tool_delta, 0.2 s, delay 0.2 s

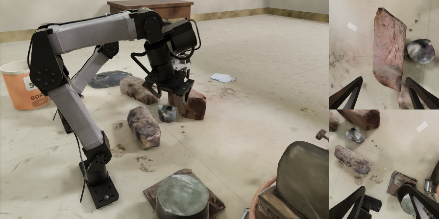R 20 325 653, 23 93 29, 81 -2 -58, 92. L 66 426 1047, 32 91 -25, -83 14 -54, 92. Camera 568, 0 49 87, 100 0 0

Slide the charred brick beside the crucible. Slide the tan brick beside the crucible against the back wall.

R490480530511501470500 L493508485504496401501
